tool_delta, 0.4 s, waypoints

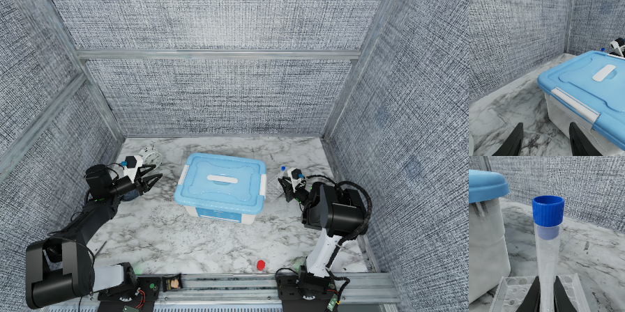R 204 778 522, -58 15 80, 80 -1 59, 13. L -293 657 477, 76 14 64, 64 3 -77, 49. Camera 877, 0 77 64, 100 0 0

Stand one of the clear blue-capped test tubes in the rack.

R491500501500498501487 L500500500499499500501
